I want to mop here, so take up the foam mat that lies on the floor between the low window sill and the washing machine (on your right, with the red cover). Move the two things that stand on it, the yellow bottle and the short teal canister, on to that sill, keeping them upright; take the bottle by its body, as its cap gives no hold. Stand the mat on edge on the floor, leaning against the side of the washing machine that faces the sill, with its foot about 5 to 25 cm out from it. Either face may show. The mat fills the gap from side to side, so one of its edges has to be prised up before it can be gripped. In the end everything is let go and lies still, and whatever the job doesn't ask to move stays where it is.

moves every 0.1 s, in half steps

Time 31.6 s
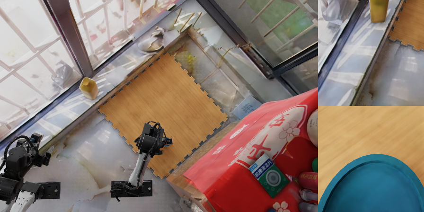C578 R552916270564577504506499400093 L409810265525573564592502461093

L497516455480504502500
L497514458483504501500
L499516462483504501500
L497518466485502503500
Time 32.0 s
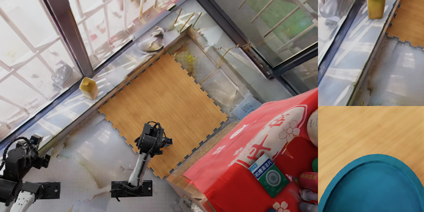C578 R552916270564577504506499400093 L409810263526574562592501460093

L497518473485502503500
L497516482489500501500
L498512487493500502500
L500508494
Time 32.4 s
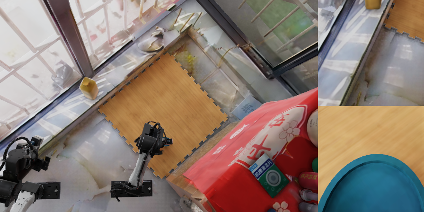C578 R552916270564577504506499400093 L408812260526578558591499460093

L498504499
hold
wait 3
R508500499
R516500500
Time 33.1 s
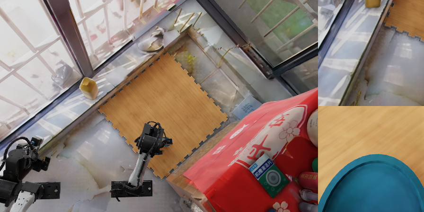C578 R552916270564577503506499400093 L408812260526578557591499460093

R516500500500500500494
R510500503500498500494
R503500508500498500488
R502500510502498501488
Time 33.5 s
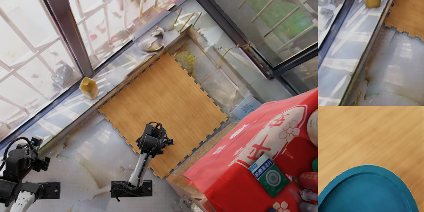C578 R554916269564577502505499400080 L408812260526578557592500460093

R503500508502498501488
R500502506502498501488
R500502506502498501488
R500502506502498501488
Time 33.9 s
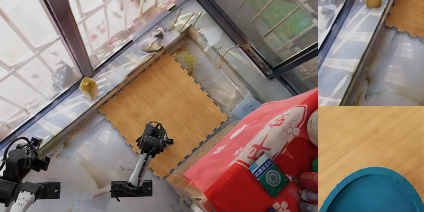C578 R554916270564577503506499400062 L408812260525578557592500460093

R500502503502498501488
R498502499499500502488
R498502496499500502488
R498502496499500502488
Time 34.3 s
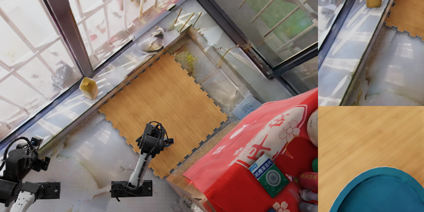C578 R554916271564577504506499400055 L408812260525578557592500460093

R498502496499500502494
R498502496499500502494
R498488496499500502494
R498474496499500502504
R500450497
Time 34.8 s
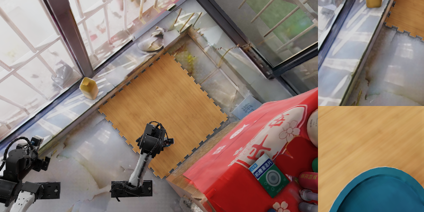C578 R554916271564577504506500400054 L408812260525578557592500460093

R500428503
R503410505
R505406510
R505430507
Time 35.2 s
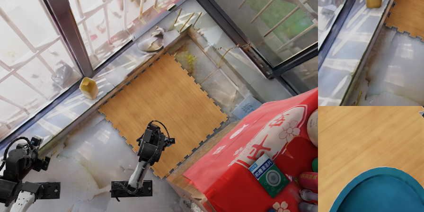C578 R554907271562578504506500400054 L408812260525578557592500460093

R501456498
R501476493
R501480493
R503478500
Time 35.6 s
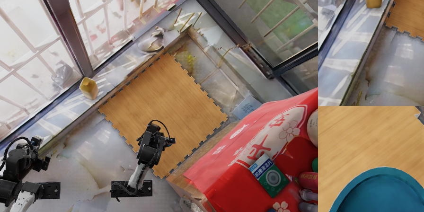C578 R553904270562579503506498400054 L408812260525578557592500460093

R505478504502500494500
R505478507502500494500
R506482508504500495500
R505488504
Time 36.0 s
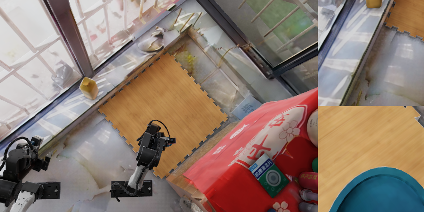C578 R554902271562578504506500400054 L408812260525578557592500460093

R503494500
R503498497
R504498498
hold
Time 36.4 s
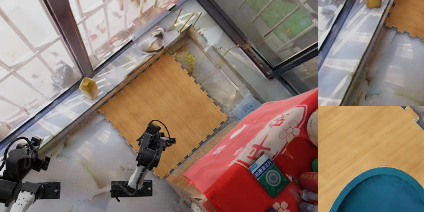C578 R554901270563578504506499400054 L408812260525578557592500460093

hold
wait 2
R500486503
R499474502
R499440502
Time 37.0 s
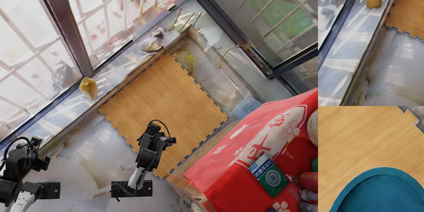C578 R554899271563577504507500400054 L408812260525578557592500460093

R498414499
R483406498497494500500
R466414497493486502500
R424446503487468502500
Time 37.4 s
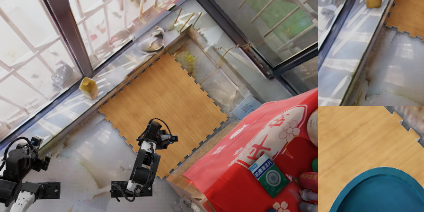C578 R553882274565575511510506401054 L408812260525578557592500460093

R392474510486452504500
R362496519486438504500
R355502528489432504500
R350500540493430502500
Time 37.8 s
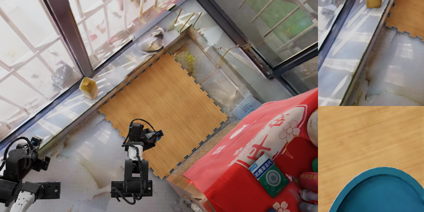C578 R532879278559576527542499409054 L408812260525578557592500460093

R348498548497428503500
R348500548499428504500
R348500551499428504500
R344500556501428508500
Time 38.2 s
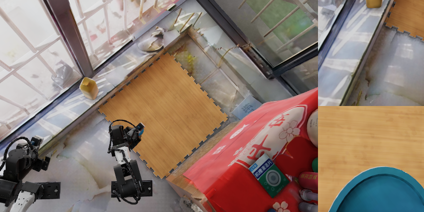C578 R509879283547576545574494433054 L408812260525578557592500460093

R339498565502428510500
R333498575504428511500
R327500578505428512500
R326504574504428511500
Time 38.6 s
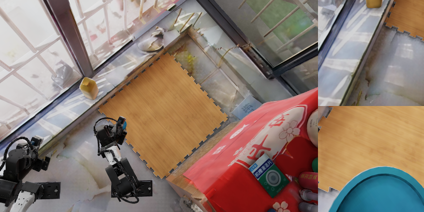C578 R487878290528577557593494463054 L408812260525578557592500460093

R325504571504428511500
R322504572504428511500
R320502572504428514500
R317502569504428514500
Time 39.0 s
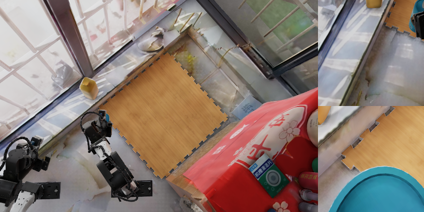C578 R465880298509579561600493495054 L408812260525578557592500460093

R314502567503428515500
R312504563503426515500
R310504558503426515500
R311506554501424514500
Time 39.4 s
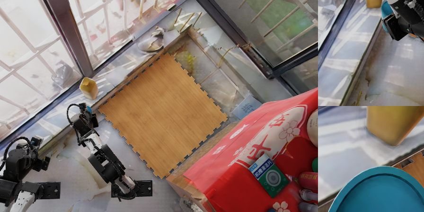C578 R442880308488579560596494526054 L408812260525578557592500460093

R312506550501424514500
R342516533497434513500
R372530517495444512500
R413548500492460509500
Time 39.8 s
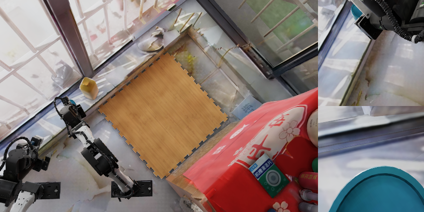C578 R424881315472578556586495550054 L408812260525578557592500460093

R438560492493472508500
R452550491494480510500
R453534496498484514500
R449520501501486517500
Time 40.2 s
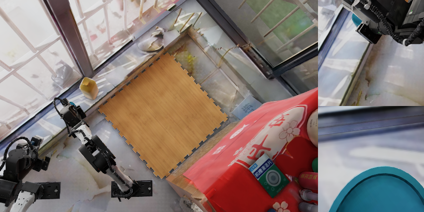C578 R424889313473581552584494554054 L408812260525578557592500460093

R449514504503488518500
R448510505503488518500
R448508505504488520500
R448504505504488520500
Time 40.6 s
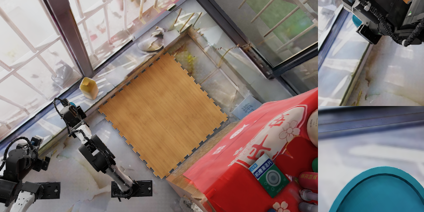C578 R424890313473581552584493554054 L408812260525578557592500460093

R448504505504488520500
R448504505503488518500
R449504504503488518500
R454504505501490517500
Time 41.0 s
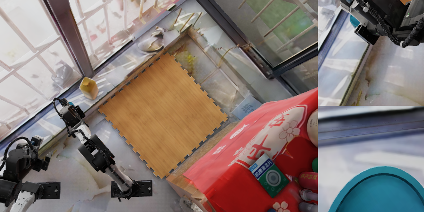C578 R422890314470580552583495555054 L408812260525578557592500460093

R465502501501492514500
R479502497499494510500
R490502497498496506500
R497502497
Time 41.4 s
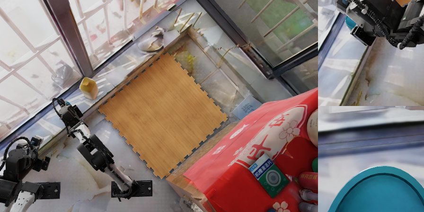C578 R418890314463578552581499559054 L408812260525578557592500460093

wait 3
R503502500
R503502500
R503502500
R503502500
R503502500
R503502500
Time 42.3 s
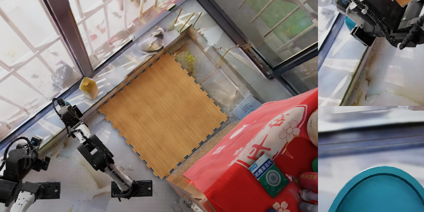C578 R417890314463577551581500559054 L408812260525578557592500460093

R503502500498502499532
R503502500498502499532
R506502500498502499519
R507506498
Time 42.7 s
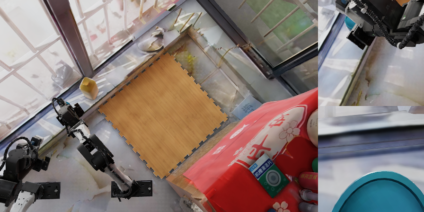C578 R417890314462577551581500559085 L408812260525578557592500460093

R508506497
R508506497
R507506498
R507506498
R507506498
R507506498
R505506497
R505504497
R505504497
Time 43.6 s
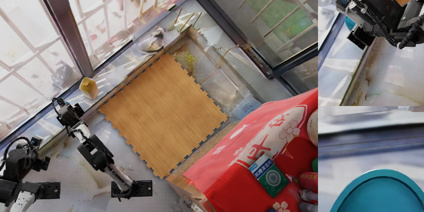C578 R417890314462577551581501559085 L408812260525578557592500460093

R504504498
R503502497
R503502497
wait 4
R508488491
R513472482
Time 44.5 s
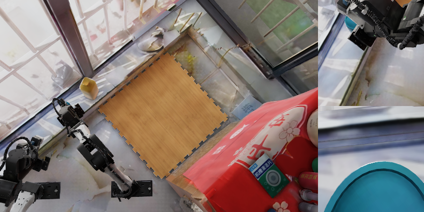C578 R418892313464579550581500559085 L408812260525578557592500460093

R523440467
R526396464505500504500
R523360467511502509500
R520352470512506513500
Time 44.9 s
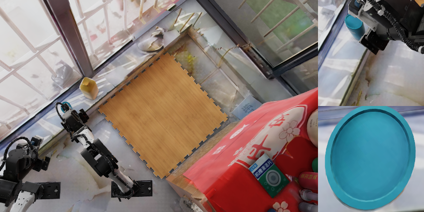C578 R425884305465581548581501558085 L408812260525578557592500460093

R541402461507526516494
R563458451499546520494
R581502446493566523488
R580510456497578531489
